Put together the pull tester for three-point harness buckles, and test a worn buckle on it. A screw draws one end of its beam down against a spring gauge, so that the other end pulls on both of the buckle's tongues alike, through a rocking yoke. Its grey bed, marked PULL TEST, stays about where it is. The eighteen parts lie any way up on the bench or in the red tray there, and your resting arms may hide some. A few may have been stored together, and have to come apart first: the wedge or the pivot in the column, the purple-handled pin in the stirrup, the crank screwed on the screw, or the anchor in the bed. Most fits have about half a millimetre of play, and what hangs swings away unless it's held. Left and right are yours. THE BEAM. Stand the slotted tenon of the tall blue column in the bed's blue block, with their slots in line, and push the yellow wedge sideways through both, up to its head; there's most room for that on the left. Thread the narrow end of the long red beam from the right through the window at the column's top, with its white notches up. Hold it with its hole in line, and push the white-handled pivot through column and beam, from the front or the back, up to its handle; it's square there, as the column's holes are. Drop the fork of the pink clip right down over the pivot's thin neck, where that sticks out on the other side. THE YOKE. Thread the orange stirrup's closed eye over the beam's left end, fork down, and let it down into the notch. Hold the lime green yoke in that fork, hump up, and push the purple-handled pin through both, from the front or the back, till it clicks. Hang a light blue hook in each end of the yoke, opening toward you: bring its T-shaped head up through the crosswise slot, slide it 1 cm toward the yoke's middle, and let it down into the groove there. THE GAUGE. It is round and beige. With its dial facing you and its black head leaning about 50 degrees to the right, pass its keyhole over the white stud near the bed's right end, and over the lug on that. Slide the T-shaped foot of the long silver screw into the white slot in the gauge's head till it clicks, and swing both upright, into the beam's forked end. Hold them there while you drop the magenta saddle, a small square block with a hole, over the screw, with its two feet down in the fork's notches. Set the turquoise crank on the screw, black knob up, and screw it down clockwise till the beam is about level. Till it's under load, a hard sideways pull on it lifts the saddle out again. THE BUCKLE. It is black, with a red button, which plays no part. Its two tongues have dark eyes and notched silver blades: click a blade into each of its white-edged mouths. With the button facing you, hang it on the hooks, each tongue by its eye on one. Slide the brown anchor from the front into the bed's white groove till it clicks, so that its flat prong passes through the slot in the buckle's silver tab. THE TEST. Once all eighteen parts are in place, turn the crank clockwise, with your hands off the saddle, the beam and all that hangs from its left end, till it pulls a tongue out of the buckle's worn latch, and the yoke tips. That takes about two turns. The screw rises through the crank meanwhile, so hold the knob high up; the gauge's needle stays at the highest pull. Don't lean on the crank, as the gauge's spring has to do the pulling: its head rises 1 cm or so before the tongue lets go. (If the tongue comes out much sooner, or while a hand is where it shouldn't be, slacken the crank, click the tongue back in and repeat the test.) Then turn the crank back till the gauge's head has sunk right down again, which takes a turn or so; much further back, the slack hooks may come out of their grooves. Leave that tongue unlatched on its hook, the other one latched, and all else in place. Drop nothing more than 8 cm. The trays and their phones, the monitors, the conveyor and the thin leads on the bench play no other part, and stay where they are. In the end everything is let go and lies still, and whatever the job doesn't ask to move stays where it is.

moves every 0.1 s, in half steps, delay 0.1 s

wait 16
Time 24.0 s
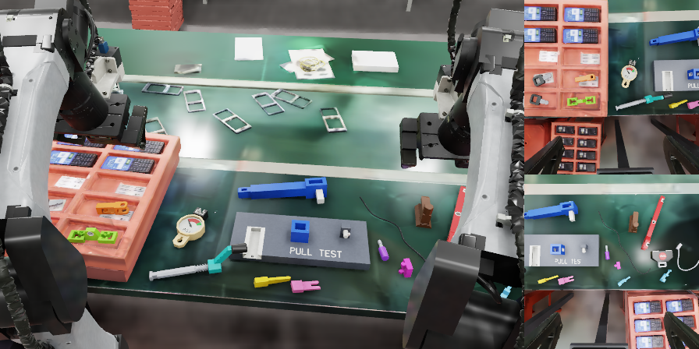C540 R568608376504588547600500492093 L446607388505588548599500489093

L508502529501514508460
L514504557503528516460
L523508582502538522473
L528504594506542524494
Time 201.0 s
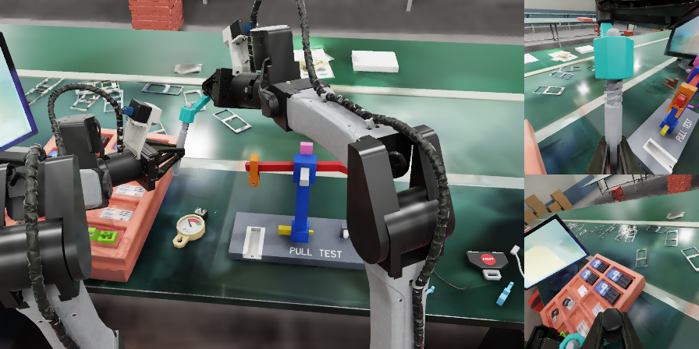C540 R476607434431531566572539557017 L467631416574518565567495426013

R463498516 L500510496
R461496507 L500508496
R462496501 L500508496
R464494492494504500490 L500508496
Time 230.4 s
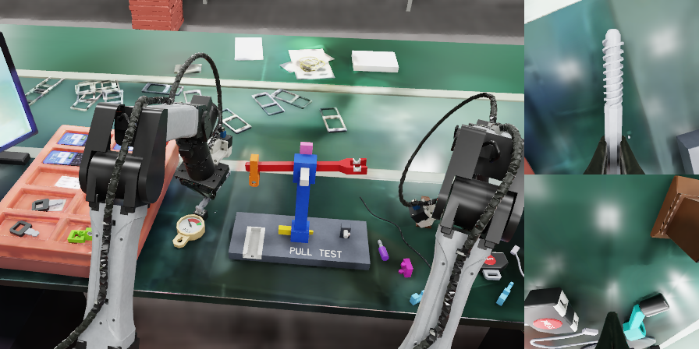C540 R611678408527596507505491599000 L475679434510597522591500458013

R485542485488498505500
R485542487488498505500
R485542485488498505500
R485542485488498505500
R487538487490498505500
R489526489492498503500
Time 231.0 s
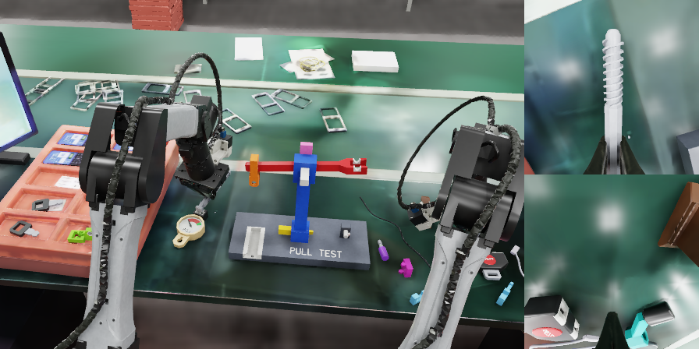C540 R610682407526597504504495600000 L475679434510597522591500458013

R495514492
R498502496
hold
hold
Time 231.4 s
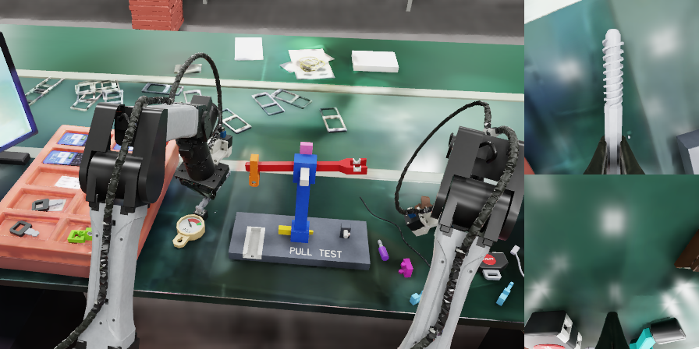C540 R609683406525597503504496600000 L475679434510597522591500458013

R500500498500500500517
R500500498500500500517
R500500498500500500513
hold
R502496502
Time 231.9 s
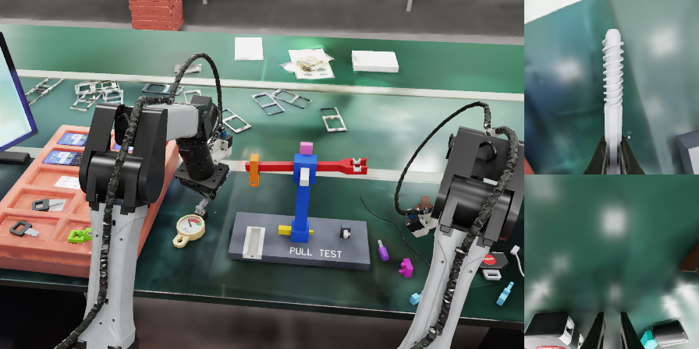C540 R609684406525597502504497600016 L475679434510597522591500458013

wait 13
R496486502 L500502502
R494474502 L500504502
R490456501 L500506502
R486442503 L500506502
R482426495500500500500
R483416487496500502500
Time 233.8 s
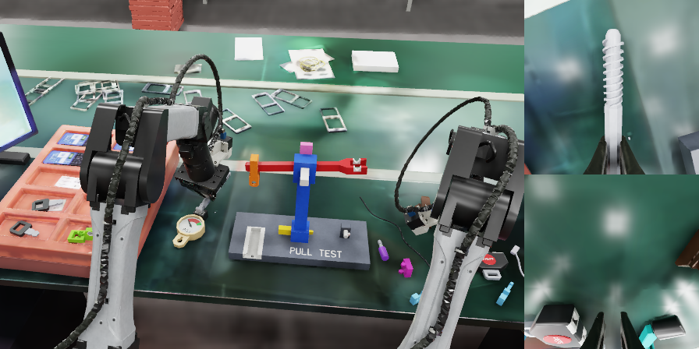C540 R608678406524597500503499600016 L475680434510597522591500458013

R487430485
R493440491500502500500
R496452498502502498500 L502502502
R500454506506502496500
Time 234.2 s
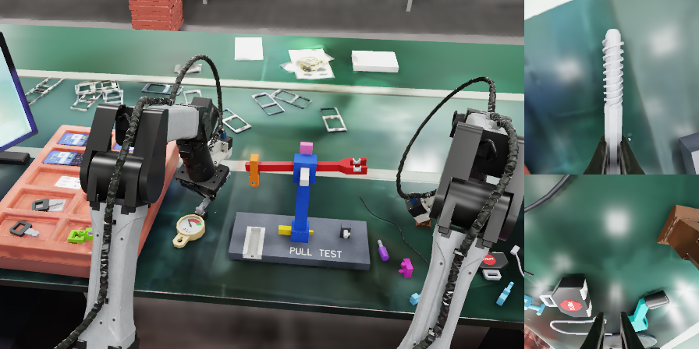C540 R607672405523597499503500600016 L475680434510597522591500458013

R501456510508502497500
R500466506506502496500 L500502500
R498472504506502498500 L500502498
R498476504 L498502498
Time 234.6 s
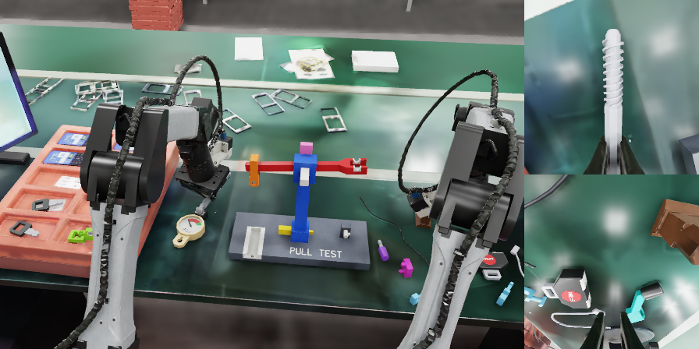C540 R608669406524597500503499600016 L475680434510597522591500458013

R498476504506502498500 L496500498
R498476504506502498500 L494498500
R498476506506502498500 L494498502
R498480506 L496498502
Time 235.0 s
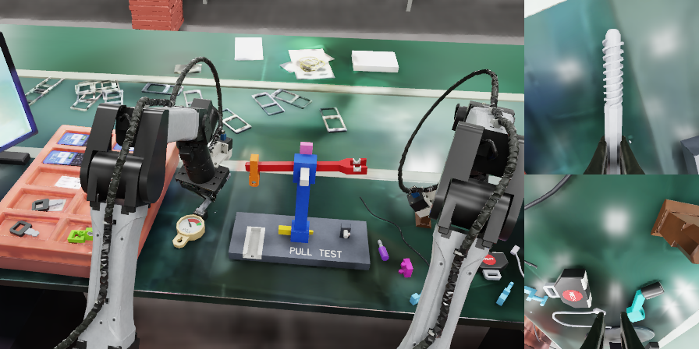C540 R607668405524597501503498600017 L475681434510597522591500458013

R498486504
R498496502 L500498502
L502498502
R498504500 L502498502
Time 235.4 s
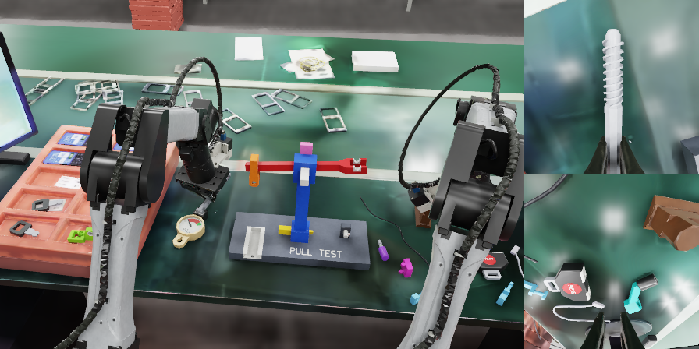C540 R607666406525597503504496600017 L475681434510597522591500458013

R498504500 L504500500
R498504500
L500500500
L498502500
L496502502
L496504502
L498504502
L500506502
L498508500
L498508500
L498506500
L500506500
L498506500
L500504500
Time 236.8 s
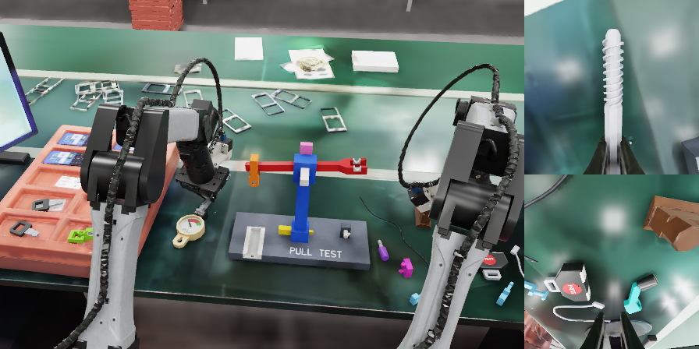C540 R607666406525597503504496600017 L475681434510597522591500458013

hold
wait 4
L500506500498500500490
L498514498
L498516498
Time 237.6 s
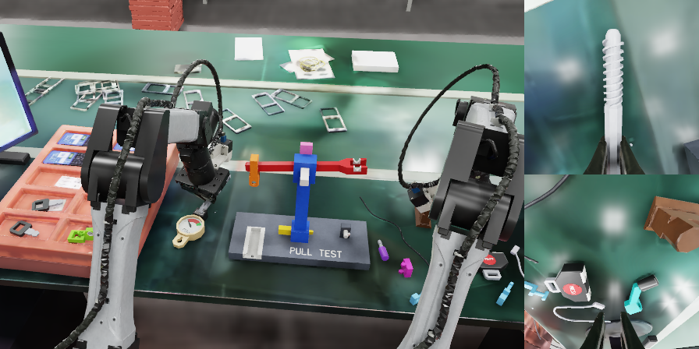C540 R607666406525597502504497600017 L475683434510597522591500458013

L500514498
L500510500
L500508500
L500506500498500500490
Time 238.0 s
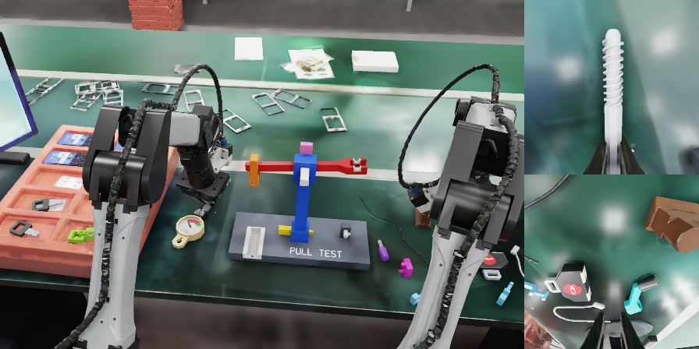C540 R607666406525597502504497600017 L475684433510597521591500458013

L500510498
L498510498
L498512496
L498518494496500502490
L497524490494500502490
L497526490492500501490
L499524490492500501490
L499524490494500502490
L499524490494500502490
L497524490494500502490
L497524490492500501490
L497524490494500502490
L499524490494500502490
L499524490494500502490
L502494504502500498490
L505466518510500497490
L503474514508500497490
L501482510506500498490
L500486506504500498490
L500492504502500500490
L498496502
L496500500500500500490
L500500500
L502500500
L502500500500500500517
L502500500500500500517
L500500500500500500514
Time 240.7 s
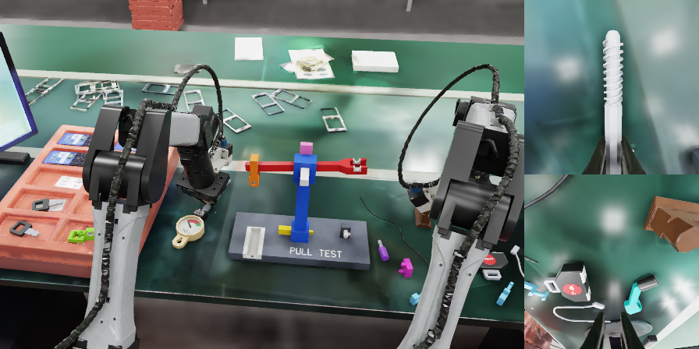C540 R607666406525597502504497600017 L475685434510597521591500458028

L500496500
L500496500
hold
L500496500
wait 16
L496486498
L494474496
L495462492
L495450492
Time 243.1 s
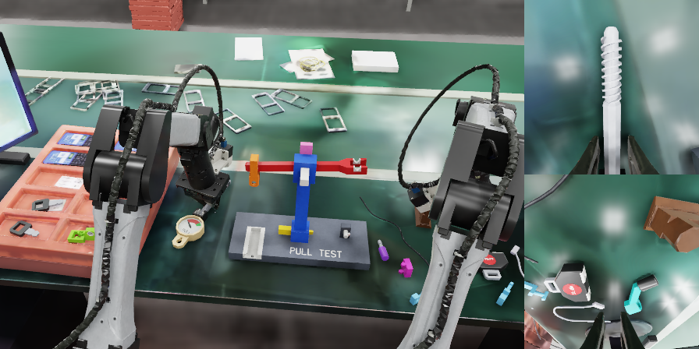C540 R607666406525597502504497600017 L474685432510598518591499458028

L493448485500486498540
L495446480498470498540
L490448467494458500536
L485456453490452501515
